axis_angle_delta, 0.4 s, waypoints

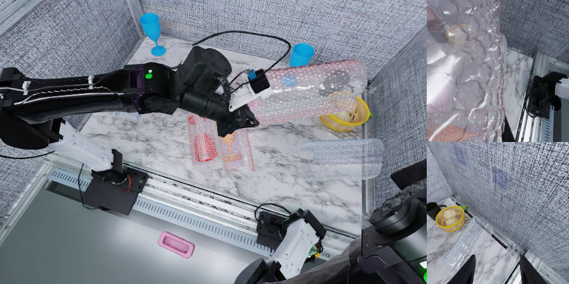R 102 -419 393, 58 -66 -47, -75 -66 1, 50. L 178 -97 301, 24 -81 -54, -91 -38 15, 1. Camera -91 -80 710, 41 13 -90, 30 -95 0

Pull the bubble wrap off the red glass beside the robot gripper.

right position: 1.2 0.6 1.1; rotation: -0.28 -0.33 0.90 5.9; gripper: 5.0
left position: -2.2 -7.5 -0.1; rotation: -0.05 -0.26 -0.96 16.1; gripper: 0.0
